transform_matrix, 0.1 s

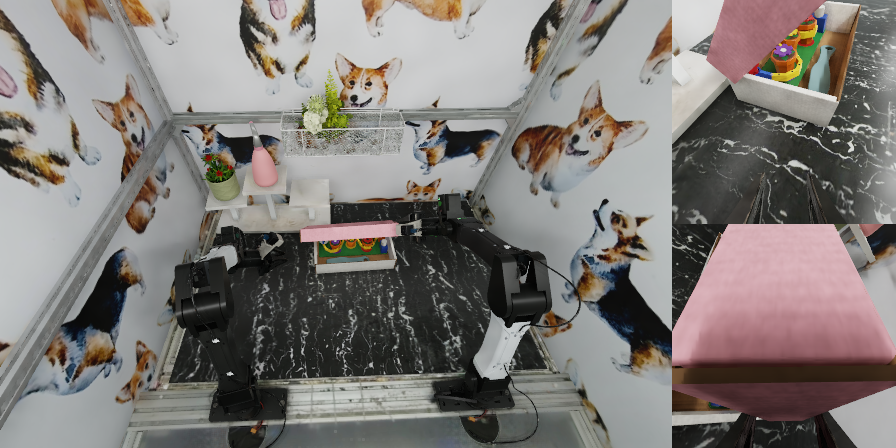R 471 -153 173, 39 80 -46, 72 4 69, 41. L 421 241 92, 35 -80 -49, -92 -39 -2, 29. Camera -121 78 895, 65 -3 -76, -4 -100 0
right matrix: -0.574 0.718 0.394 0.471 0.603 0.045 0.796 -0.153 0.554 0.695 -0.459 0.173; gripper: 0.041
left matrix: 0.169 -0.922 0.348 0.421 -0.455 -0.387 -0.802 0.241 0.874 -0.023 -0.485 0.092; gripper: 0.029

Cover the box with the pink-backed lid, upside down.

right matrix: -0.787 0.393 0.477 0.489 0.545 0.077 0.835 -0.152 0.291 0.916 -0.275 0.166; gripper: 0.030
left matrix: 0.189 -0.925 0.328 0.421 -0.434 -0.379 -0.817 0.239 0.881 0.012 -0.473 0.089; gripper: 0.030
